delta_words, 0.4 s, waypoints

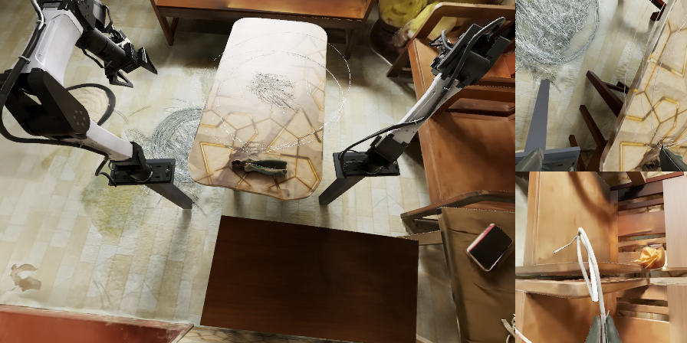R 802 745 727, 74 48 47, 57 -82 -4, 3. L -368 590 532, 32 94 12, 91 -34 26, 91. Camera 785, 0 94 34, 100 0 0

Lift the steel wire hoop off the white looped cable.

R right 21 down 19 away 5 ccw 2 tipright 1 close 3 L right 1 up 4 near 1 tipaway 1 open 1
